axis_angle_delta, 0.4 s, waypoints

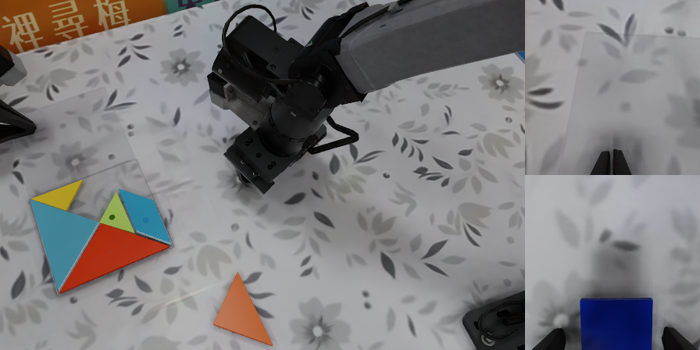R 304 -69 15, 29 14 -95, 46 -89 1, 72. L 466 225 16, 12 -73 -67, -98 -18 1, 4. Camera -77 72 608, 51 -19 -84, -33 -94 1

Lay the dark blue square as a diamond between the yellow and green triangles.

right position: 0.2 -0.1 -0.5; rotation: 0.23 -0.81 -0.54 0.4; gripper: 7.3
left position: -0.2 0.2 -0.4; rotation: 0.69 0.72 0.11 1.1; gripper: 0.5
